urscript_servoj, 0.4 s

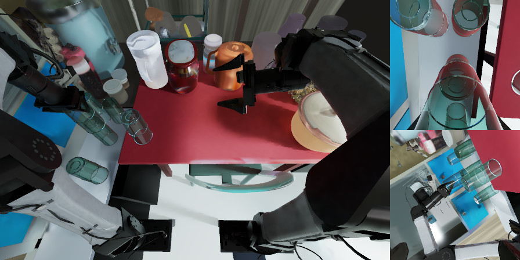R joints -8 101 91 -73 -71 32, 355 -66 267, 16 93 -32, -47 -21 -85, 92. L joints 33 115 110 -74 4 30, 362 402 164, 20 4 -98, 6 -100 -3, 60. Camera 55 -5 553, 50 1 -86, 1 -100 -1
servoj([-0.1321, 1.7667, 1.5807, -1.2814, -1.2431, 0.5543]) # right
rq_move(1) # right
servoj([0.5806, 2.0019, 1.9136, -1.2951, 0.0720, 0.5165]) # left
rq_move(89) # left

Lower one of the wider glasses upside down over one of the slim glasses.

rq_move(0) # right
servoj([0.5987, 2.0191, 1.9038, -1.2933, 0.0995, 0.5394]) # left
rq_move(201) # left
